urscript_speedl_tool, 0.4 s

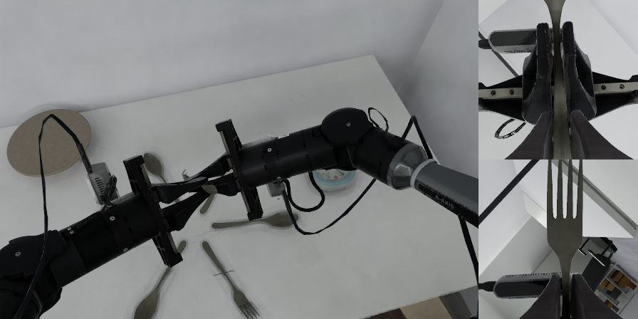R -62 519 282, -93 36 -10, 32 64 -69, 5. L -54 482 252, 78 23 59, -31 -66 68, 10. Camera 770, 0 85 53, 100 0 0

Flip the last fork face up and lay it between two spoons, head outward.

speedl(in_tool([0.001, -0.001, -0.002, 0.00, 0.00, 0.00]), a=5) # right
rq_move(255) # right
speedl(in_tool([-0.005, -0.001, 0.003, 0.00, 0.01, 0.00]), a=5) # left
rq_move(156) # left
